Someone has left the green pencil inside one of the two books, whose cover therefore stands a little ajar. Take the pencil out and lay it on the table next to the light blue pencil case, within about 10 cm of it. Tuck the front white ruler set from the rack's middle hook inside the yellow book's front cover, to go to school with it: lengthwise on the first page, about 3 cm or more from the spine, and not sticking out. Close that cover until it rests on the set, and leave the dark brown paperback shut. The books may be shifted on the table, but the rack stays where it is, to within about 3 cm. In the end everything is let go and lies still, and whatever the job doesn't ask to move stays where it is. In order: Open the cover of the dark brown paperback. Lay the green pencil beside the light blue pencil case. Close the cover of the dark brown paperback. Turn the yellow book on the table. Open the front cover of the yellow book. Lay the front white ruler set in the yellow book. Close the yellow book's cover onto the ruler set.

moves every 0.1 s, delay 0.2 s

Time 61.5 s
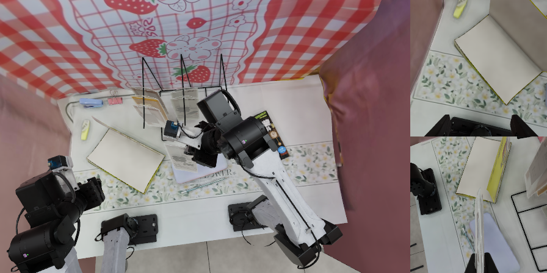C577 R483656273439579494525526593008 L417666255484590541594501535059

R453505508491542515493
R449503514493545520493
R446500518495548524493
R445498519496550529493
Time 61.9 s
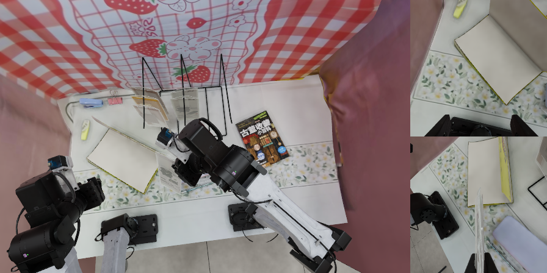C577 R473664266436577504552540575008 L417666255484590541594501535059

R444496519497551533493
R446494518497551537493
R449492518497551540493
R451493516497550542492
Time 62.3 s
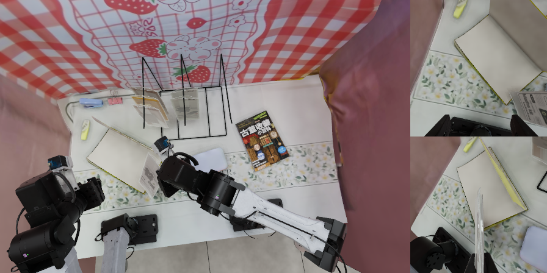C577 R461674263432568527571553547008 L417666255484590541594501535059

R454496514496549543492
R459499512496547544492
R463500511496546545492
R470506513496542542493
